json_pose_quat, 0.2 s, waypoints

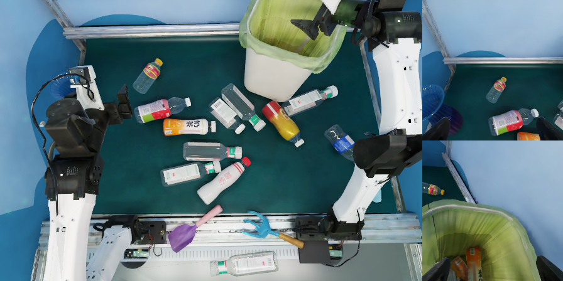R 550 -193 367, 63 67 -39, 77 -49 41, 90. L 339 311 332, 93 2 -36, 2 -100 0, 89. Camera 24 55 878, 31 0 -95, -2 -100 -1
{"right": {"position": [0.550, -0.193, 0.367], "rotation": [0.094, -0.671, -0.496, -0.543], "gripper": 0.090}, "left": {"position": [0.339, 0.311, 0.332], "rotation": [0.006, -0.825, -0.006, -0.565], "gripper": 0.089}}

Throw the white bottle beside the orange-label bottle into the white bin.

{"right": {"position": [0.540, -0.185, 0.372], "rotation": [0.095, -0.675, -0.498, -0.536]}, "left": {"rotation": [0.006, -0.825, -0.007, -0.565], "gripper": 0.090}}
